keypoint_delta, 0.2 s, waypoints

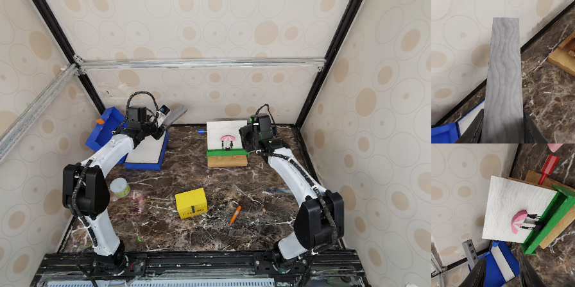R 118 631 572, -26 59 77, 25 81 -54, 38. L -246 664 665, 32 54 78, 74 37 -56, 39. Camera 897, 0 77 64, 100 0 0

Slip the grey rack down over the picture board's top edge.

R500500500502504497499496502 L528491504506493498533493493
